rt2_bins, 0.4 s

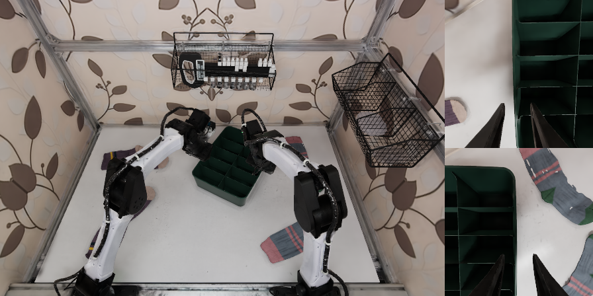R 424 -208 116, 35 -21 -91, -49 -87 1, 42. L 488 25 104, 33 -20 -92, -49 -87 1, 41. Camera -139 -60 892, 64 1 -77, 1 -100 -1

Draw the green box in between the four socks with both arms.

0 130 128 99 128 128 129 140 127 129 99 129 128 127 142
